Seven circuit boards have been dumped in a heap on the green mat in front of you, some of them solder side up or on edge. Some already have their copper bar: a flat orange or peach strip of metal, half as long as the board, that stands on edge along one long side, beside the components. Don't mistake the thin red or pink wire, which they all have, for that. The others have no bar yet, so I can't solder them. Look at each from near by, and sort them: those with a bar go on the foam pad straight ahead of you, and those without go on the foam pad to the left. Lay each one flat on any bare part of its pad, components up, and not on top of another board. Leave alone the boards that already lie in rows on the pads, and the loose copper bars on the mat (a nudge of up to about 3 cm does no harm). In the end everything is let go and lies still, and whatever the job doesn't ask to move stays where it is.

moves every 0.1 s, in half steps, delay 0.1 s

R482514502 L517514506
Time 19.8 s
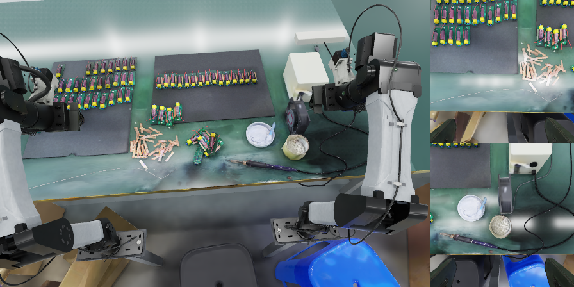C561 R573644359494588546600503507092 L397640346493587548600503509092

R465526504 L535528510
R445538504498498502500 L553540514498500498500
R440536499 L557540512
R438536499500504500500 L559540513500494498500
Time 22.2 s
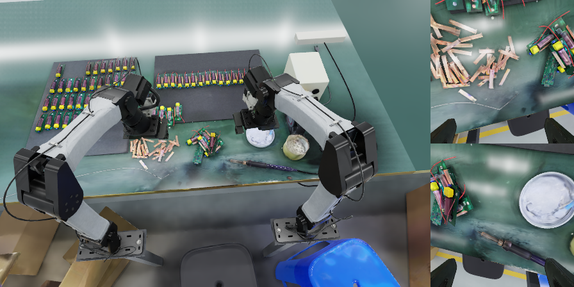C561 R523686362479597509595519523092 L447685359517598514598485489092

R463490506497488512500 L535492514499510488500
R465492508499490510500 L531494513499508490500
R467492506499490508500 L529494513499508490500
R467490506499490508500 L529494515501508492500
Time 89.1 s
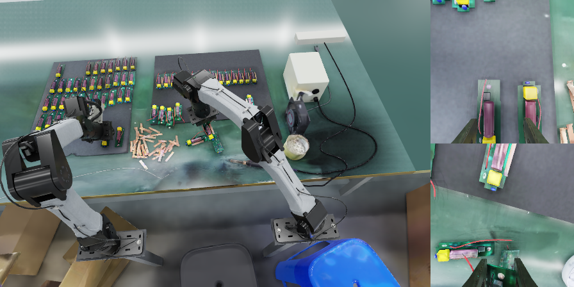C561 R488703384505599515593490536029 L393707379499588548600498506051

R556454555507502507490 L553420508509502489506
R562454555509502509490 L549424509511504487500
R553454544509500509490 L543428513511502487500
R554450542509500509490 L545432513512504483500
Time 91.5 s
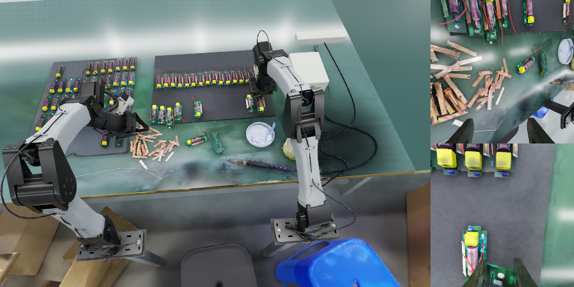C561 R541710422497597525599500510029 L435688368558578523581442493056

R504454519513504507490 L527464509504504486500
R508456519513504507490 L525466507506504487500
R508460517511502507490 L523466507505502489500
R506462517511502507490 L521466506505502490500
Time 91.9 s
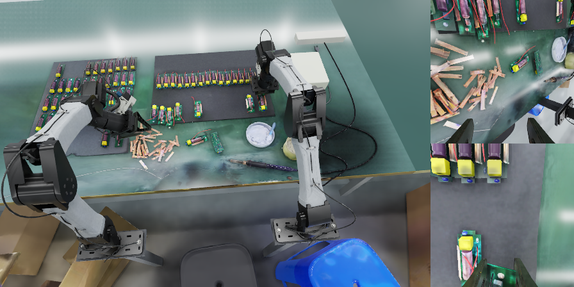C561 R543710424497596526600501509029 L437687367561577521579439493056

R506464517510502505490 L519468506505502490500
R506466517510500505490 L515468508507502493500
R502466516510500505490 L511468509507502493500
R498466514510500505490 L511468509507502493500
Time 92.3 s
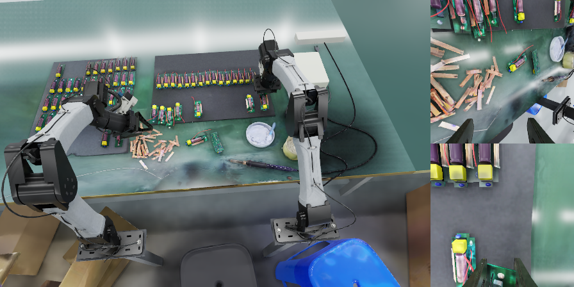C561 R545709425496596527600502507029 L439687367562576521578438493056

R494466513510500503490 L511468509507502493500
R493466513510498503490 L511468509507502493500
R493466513510498503490 L509472507507502495500
R493466513510498503490 L506480505504502496500
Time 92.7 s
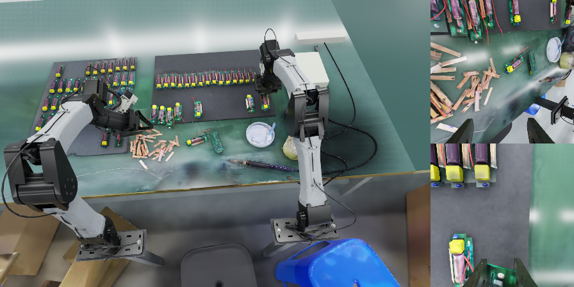C561 R545709425496596527600502507029 L440684368563574522577437492056

R493468513510500503490 L502486502
R493468511510500503490 L500490502
R495470510508500503490 L500496500
R497472506506500503490
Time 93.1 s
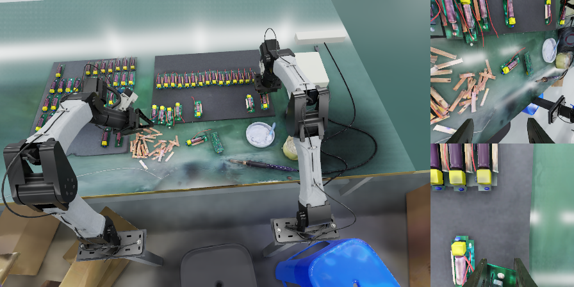C561 R545709426495596529600503507029 L440683368564574522576436491056

R497474506
R498480502
R500486500
R500494498
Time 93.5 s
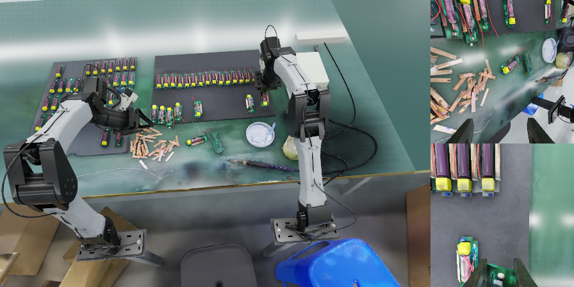C561 R544706427494595531600504508029 L440683368564574522576436491056

hold
hold
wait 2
R500518498
R500532498
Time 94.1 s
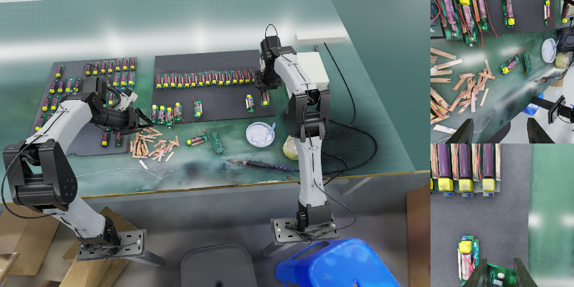C561 R544705427494595532600504508029 L440683368564573522576436491056

R500546496
R504558486492500499490
R504558484492500499490
R502558486492500499490
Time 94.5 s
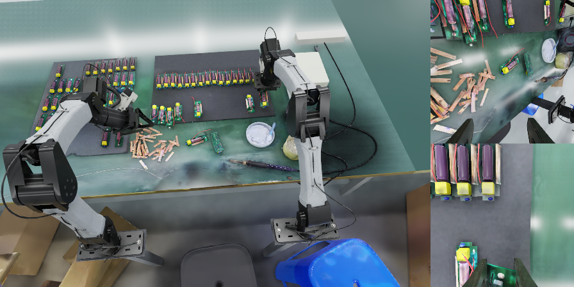C561 R544709428493594534600504508029 L440683368564573522576436491056

R502556484492500499490
R502552486492500499490
R504552484492500497490
R502548486492500497490
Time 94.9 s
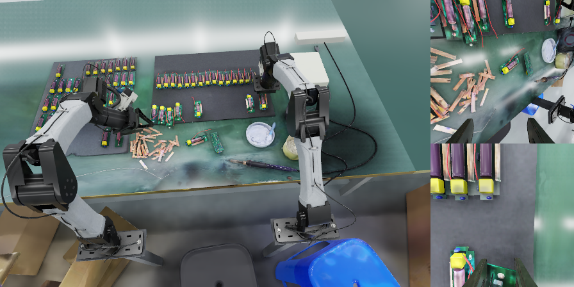C561 R544712428493594534600504508029 L440683368564573522576436491056

R504546484492500497490
R506540487492500497490
R506540485492500497515
R504538484492500497515
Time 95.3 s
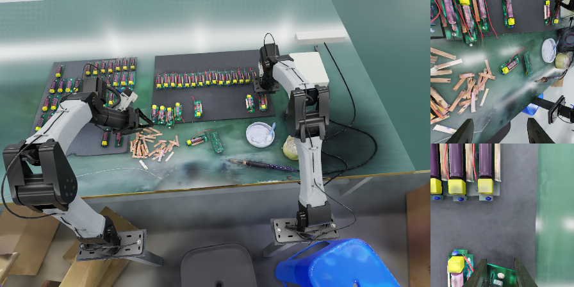C561 R544713428493594535600504508033 L440683368564573522576436491056

R504538484492500497510
R505530489492500497500
R503522492
R502518496
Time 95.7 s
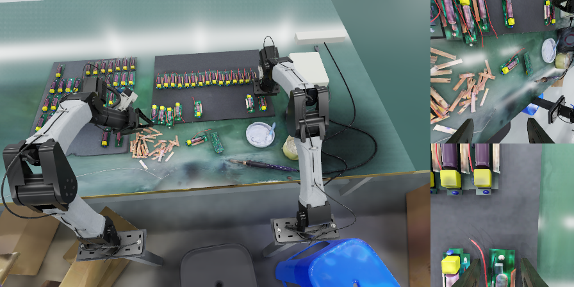C561 R544715427494594533600504508042 L440683368564573522576436491056

R501494494
R501470492
R497444494
R492414503508500501500
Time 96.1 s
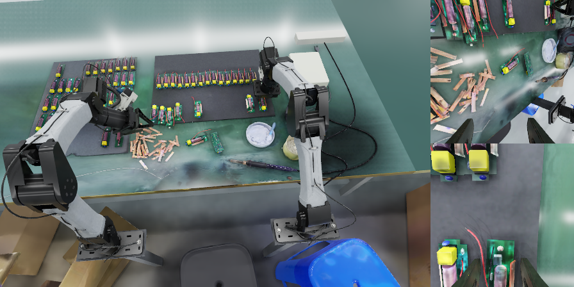C561 R545715424494596527600504508042 L440683368564574522576436491056

R475410489510500501506
R461404474510500501506
R445414456510498499506
R438438441506500497500
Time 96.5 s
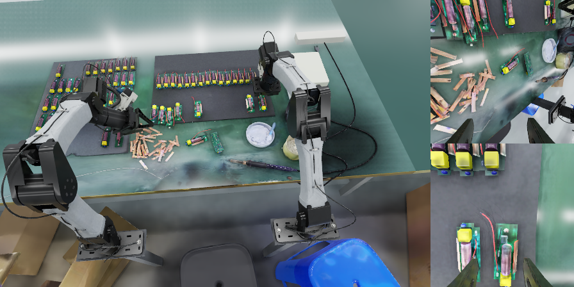C561 R541705419494596527599504509049 L440683368564574522576436491056

R443464435502500496500
R446476438503502494500
R448476438503504494500
R448470440503504494500
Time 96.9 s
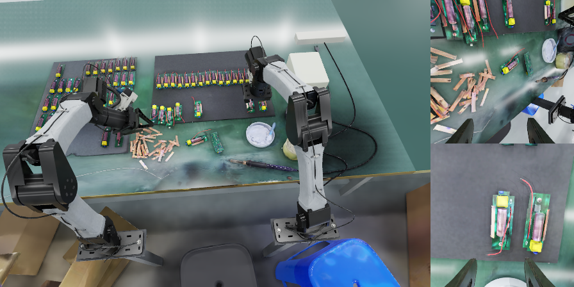C561 R531705407495597524599502512050 L440683368564574522576436491056

R462468460507504495500
R464470458505504494505
R463474450503502492505
R452476438501502492500
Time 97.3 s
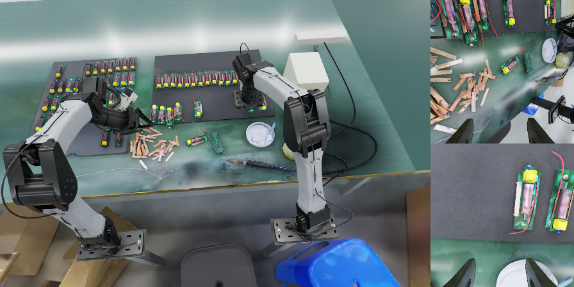C561 R524704399497597523599500513054 L440683368564574522576436491056

R463474454503502494500
R465474456503502492500
R465476450501500490500
R465478450499500490500
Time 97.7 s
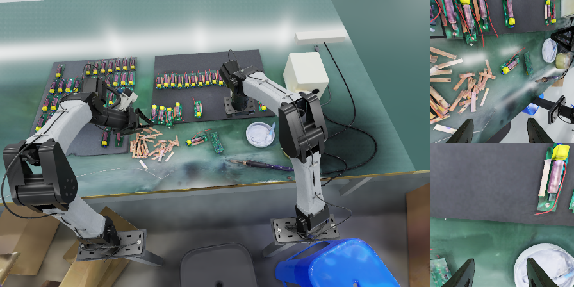C561 R516703390501598520599496516055 L440683368564574522576436491056

R458480447497498488500
R458478447497498488500
R453478453500496486500
R448478462499496488500
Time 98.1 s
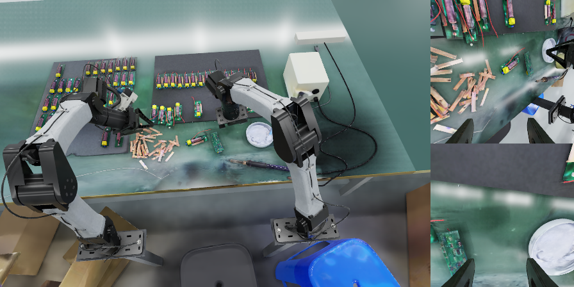C561 R509703377508599513597490522055 L440683368564574522576436491056

R453484471499496488500
R460498476497496488500
R466506478498496486500
R468504480497498488500
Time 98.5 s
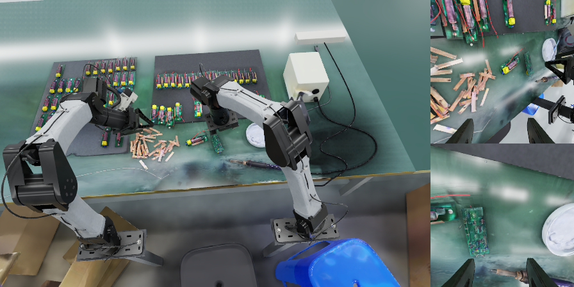C561 R504701371512599510595486526055 L440683368564574522576436491056

R477500493501500492500
R478500496503500492500
R481500494503500492500
R481502494503498494500
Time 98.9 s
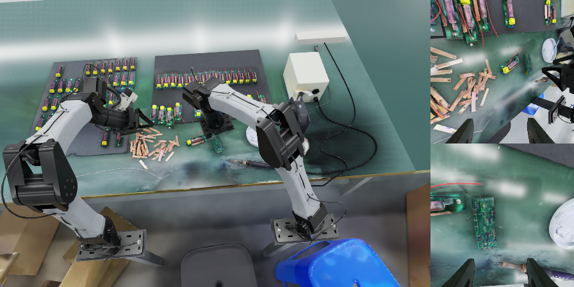C561 R501701367516598507594482528055 L440683368564574522576436491056

R480502496503498494500
R484500496501500494500
R484502498
R482502496
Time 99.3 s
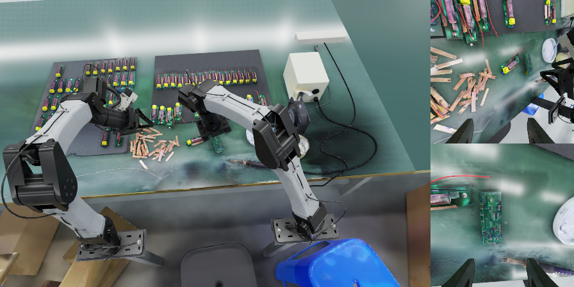C561 R499701365518598506594481530055 L440683368564574522576436491056

R483502494502500496500
R484502496
R486502500
R489502505
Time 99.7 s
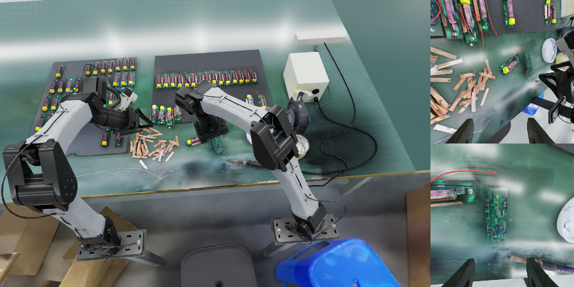C561 R497702363519598506593480531055 L440683368564574522576436491056

R491500505
R493500505
R493500505
R496502504
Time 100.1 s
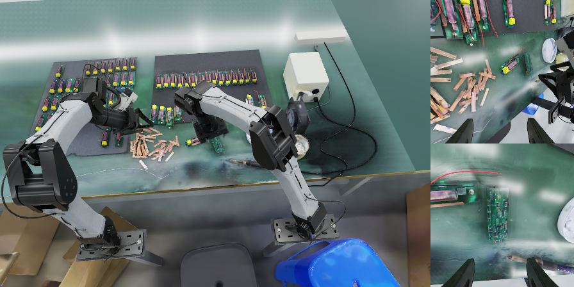C561 R497702363519598506593480530055 L440683368564574522576436491056

R498502504
hold
hold
hold
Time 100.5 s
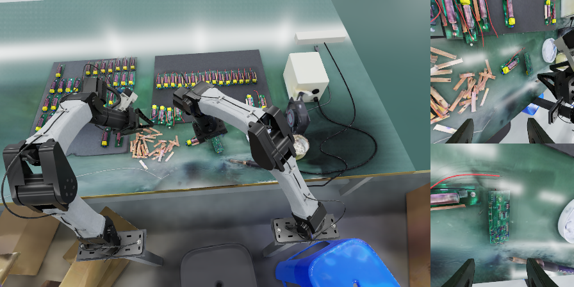C561 R496702364520598507593479530055 L440683368564574522576436491056

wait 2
R504516500498500502500
R508532501497500506500
R514548498491502509500
R523552490485502512500
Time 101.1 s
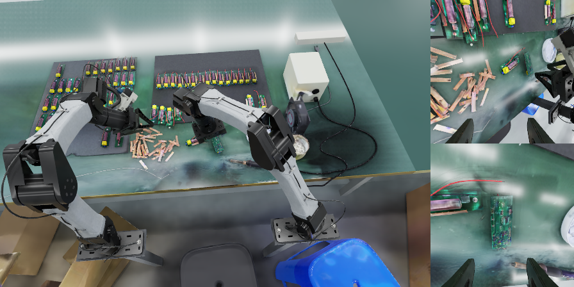C561 R496706364519598508593480530055 L440683368564574522576436491056

R519542492484502514500
R517532492484502514500
R509524489489500513500
R507522489491498511500
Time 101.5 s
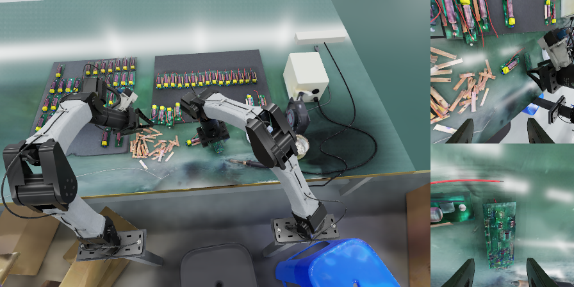C561 R498713365515599503595485528055 L440683368564574522576436491056

R507520489493498507500
R509518491495498506500
R509518491495498506500
R511518491494498503500
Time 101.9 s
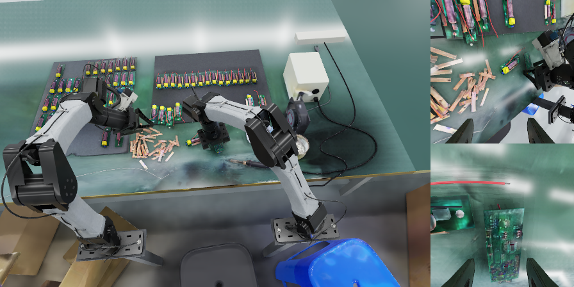C561 R498717364513599502595487528055 L440683368564574522576436491056

R511512491494498503500
R511508491494498503500
R511508491494500503500
R511506491494500503500
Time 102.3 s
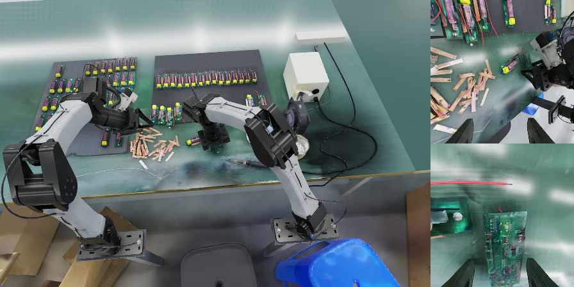C561 R498718364512599502595488529055 L440683368564574522576436491056

R511506491494500503482
R511506491494500503482
R513506491494500501491
R513504493
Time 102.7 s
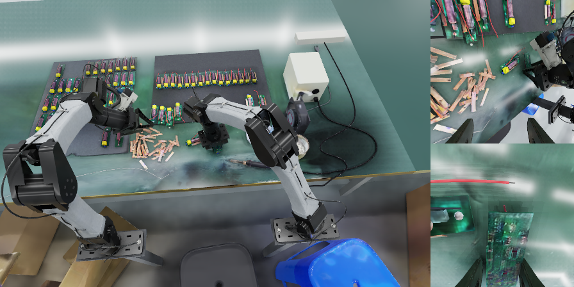C561 R498719364510599501595490529038 L440683368564574522576436491056

R511504493
R509504495
R509502495498498498481
R508504497498498498481
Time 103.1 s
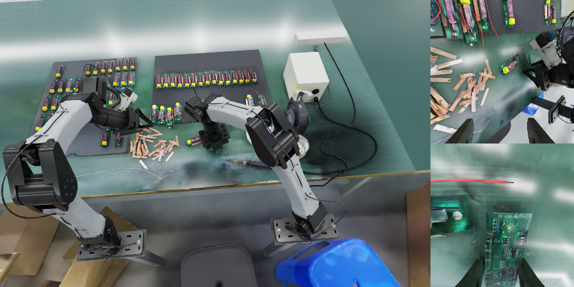C561 R498719364509600500595491529034 L440683368564574522576436491056

R506502497500500498489
R506502497500500498489
R506502497500500498489
R506480497 L510500499500498496506
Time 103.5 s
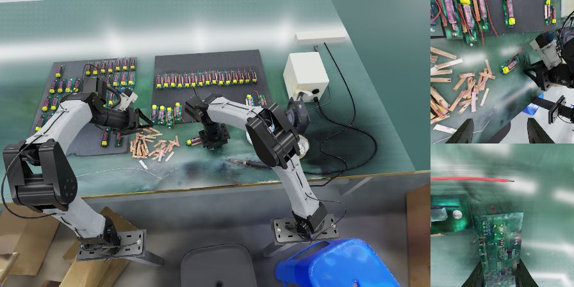C561 R498719364509600501595491529030 L440683368564574522576436491056

R504458496 L523500496501498494506
R500446498500500502490 L533498494499494488506
R482434514507502513490 L537496492496490481500
R468426521507504531490 L539494490495486471505
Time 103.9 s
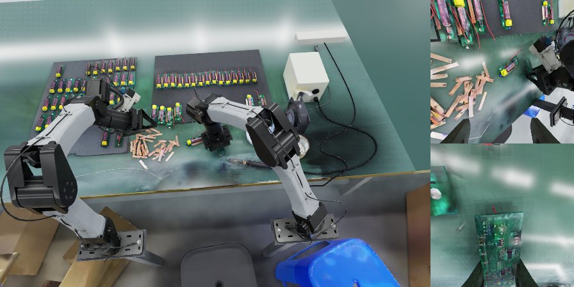C561 R501718361514599495595488530030 L443684369565571526575435488065

R460420518505506547490 L542492488492484463500
R455420511504508557490 L544492487489482455500
R456430497498508558490 L544490485488482448500
R455442487493506560490 L544490481486482444500
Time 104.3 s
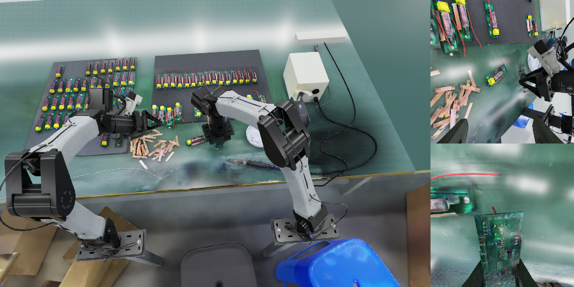C561 R497710364492600498597508524030 L449683370574557536564424489068

R454446483491506559490 L545492477482484444500
R454444481489506561490 L545494475476484443500
R452438483491506561490 L545496475474484443500
R452438483489506561490 L543500475470484442500
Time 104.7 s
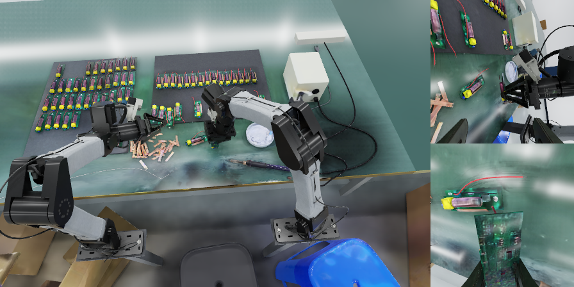C561 R491706363464593496591536520030 L456680370583533545543411486068

R452436481489506561490 L539508476466486442500
R450436480487506563490 L534522482460486447500
R452436479487506563490 L530540487455488451500
R454436477485506561490 L525538495458486459500
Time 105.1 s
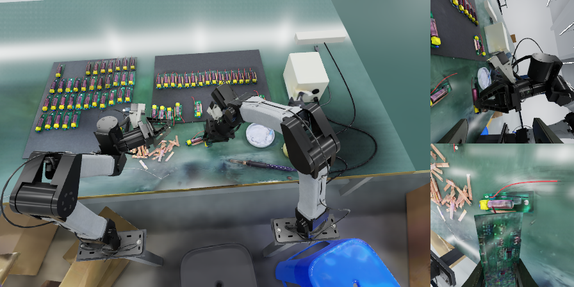C561 R484702362439579497578561515030 L463676366587508548518403485068

R456436475483506561490 L518534504462486466500
R456434475483506561490 L515530508466486476500
R459434473482504558490 L513526509474488483500
R463436472480504558490 L505524511481490490500
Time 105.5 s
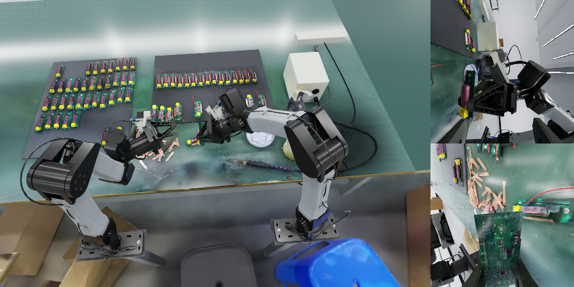C561 R478697362420560499559580512030 L466677365586501551505400494068

R465438472478504556490 L499522512485492494500
R469442470476502554490 L497522510486494496500
R469448470474502549490 L497520508488494497500
R479468474472498533490 L497520506490496497500
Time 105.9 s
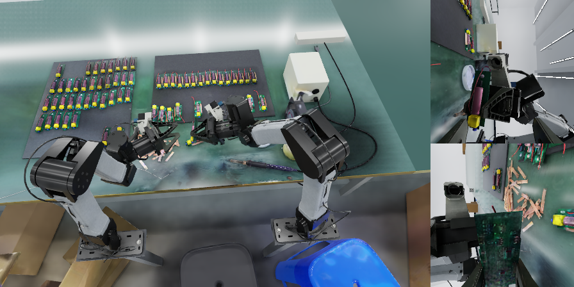C561 R472686362403526505526596512030 L467678366585501553502400497068

R481492476467496525490 L499520506490496499500
R477498475473496523490 L499516506490498499500
R474496477477496524490 L500508504
R478500477478496518490 L500506502
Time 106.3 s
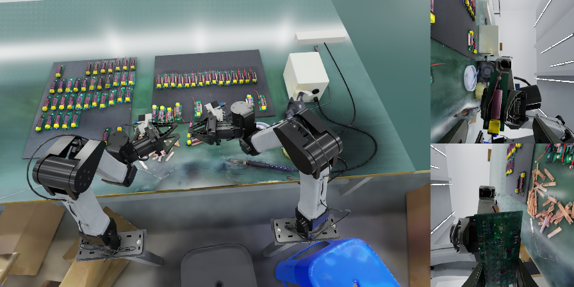C561 R470682361401510505510599506030 L466680366584502554501400501068

R478500481478496514490
R477496485482496514490
R477494487486498515490
R483500490487498509490
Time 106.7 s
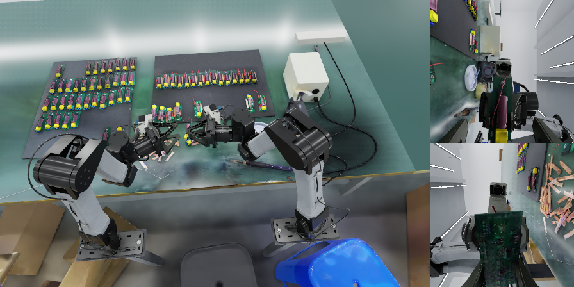C561 R468680359400500504500600502030 L466681366584502554501400502068

R487506493488498503490
R488504497492500499490
R488500497
R488500497
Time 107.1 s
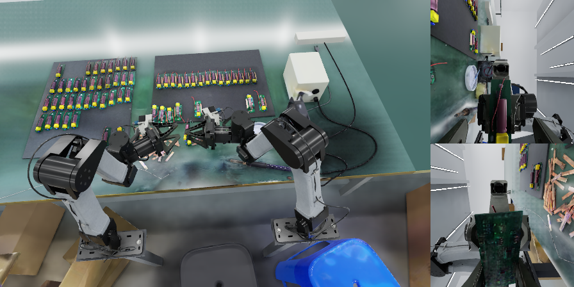C561 R468681358400500504500600497030 L466681366584503554501400503068

R490498497
R494498501
R496498502
R498498504
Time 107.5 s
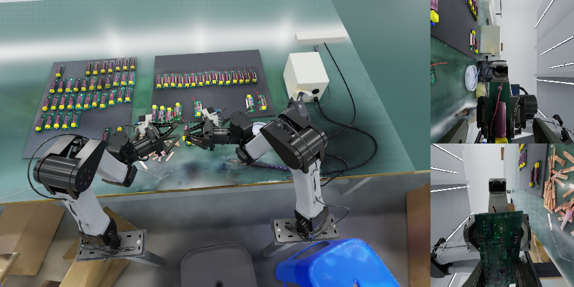C561 R467681358400500504500600496030 L466681366584503554501400503068

R498496502
R498496502
R498496502
R498496502
R498496502
R498496502
R498496502
hold
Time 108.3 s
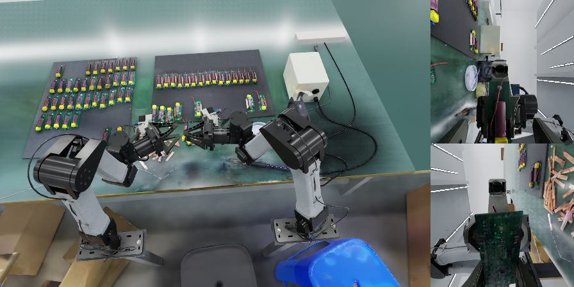C561 R467681358400500504500600496030 L466681366584503554501400503068

hold
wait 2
L513494513504500500500
L523492527
L531490534506502505500
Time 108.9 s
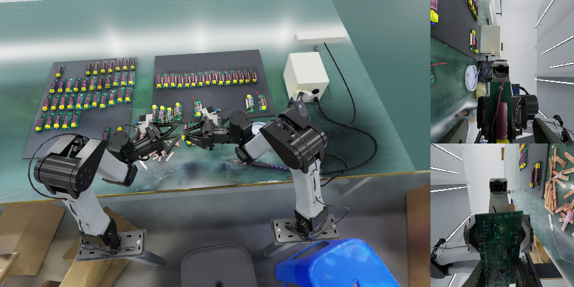C561 R467681358400500504500600496030 L468681368585503553501400503068

L531490534505502507500
L518490522507500507500
L516490520509502509500
L516494518509502511500
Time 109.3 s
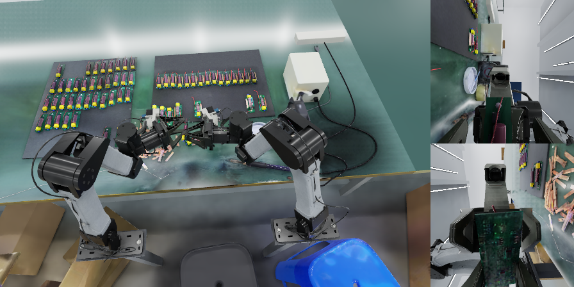C561 R466681358400500504500600496030 L472681371586506551504400504068

L516488518511502507500
L515484514513502507500
L513488513509502507500
L513488513509502507500
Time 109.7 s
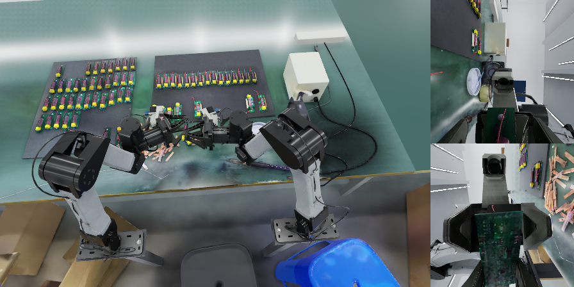C561 R466681358400500504500600496030 L475682374586510550509401504068

L513490509509502507500
L511496505506502505500
L508496501506502505500
L504494502506500503500
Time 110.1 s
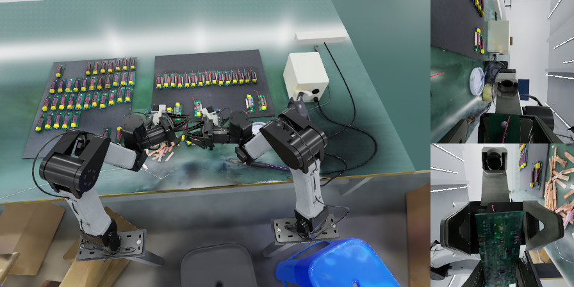C561 R466681358400500504500600496030 L476683374587512548512401504068

L504490502508500503500
L504490504508500501460
L502488504506500501460
L502488504506500501465
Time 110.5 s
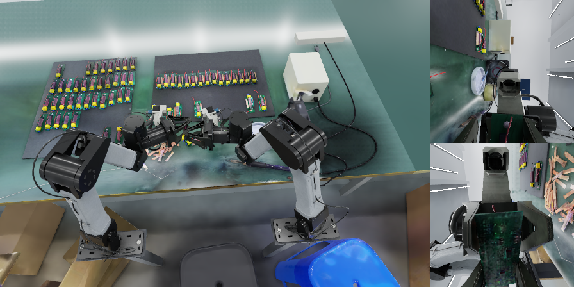C561 R466681358400500504500600496030 L477683374587512548512401503030

R500496500 L500492502504500500482
R500496500 L500492502504500500483
R500496498 L500492502504500500483
R500496498 L500492502504500500483
L500494502
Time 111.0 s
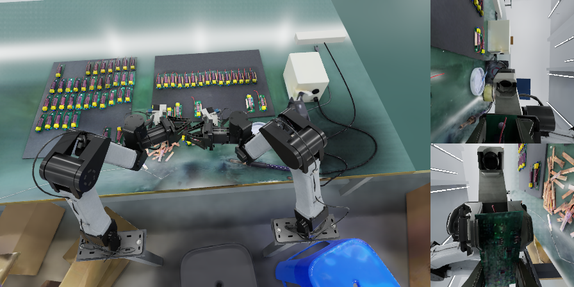C561 R466681358400500504500600496030 L477682374587512548513401502030

L500494502
L500494500
L500494500
L500496500
L500496500
L500496500
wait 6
R502498500500500502519
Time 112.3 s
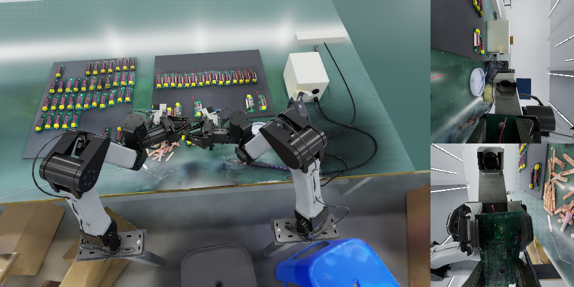C561 R466681358400500504500600497030 L477682374587512548513401502030

R502498500500500502519
R502502500498500500513
R502506500
R502506500
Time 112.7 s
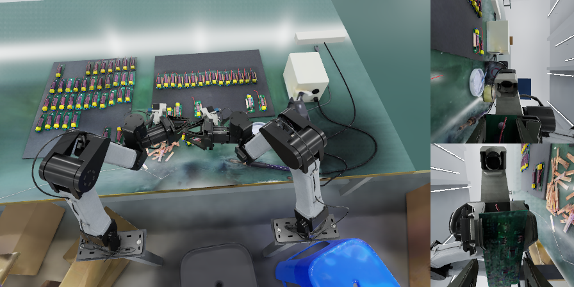C561 R466680358400499504499600497048 L477682375587512548513401501030

R502506500
R518506500 L483502494
R534506500 L465502490
R536508498505498494500 L443508490498500502490
R534502502511496493500 L423522489495500506490
R528500503526492485500 L417530489495502510490
